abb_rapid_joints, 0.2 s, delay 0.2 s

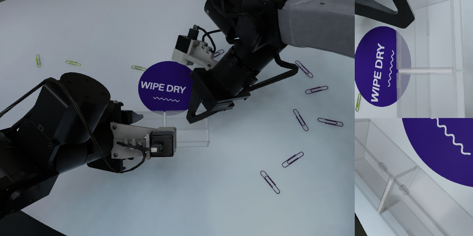R joints 32 114 79 -53 -39 4, 255 -20 55, -32 55 -77, 36 -68 -64, 0. L joints -44 73 33 -7 4 55, 234 77 70, 44 -50 -75, -85 3 -52, 27. Camera 55 18 567, 36 -2 -93, -4 -100 0
T_ROB_R: MoveAbsJ [31.9,114.3,79.4,-53.2,-38.9,3.7], vmax, fine, tool0;
T_ROB_R: g_MoveTo 0.0;
T_ROB_L: MoveAbsJ [-44.2,73.2,32.8,-7.2,3.8,54.7], vmax, fine, tool0;
T_ROB_L: g_MoveTo 27.0;

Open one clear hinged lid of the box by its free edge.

T_ROB_R: MoveAbsJ [31.8,115.3,78.2,-51.0,-38.9,3.9], vmax, fine, tool0;
T_ROB_L: MoveAbsJ [-44.1,74.7,31.8,-4.9,3.8,54.7], vmax, fine, tool0;
T_ROB_L: g_MoveTo 25.7;
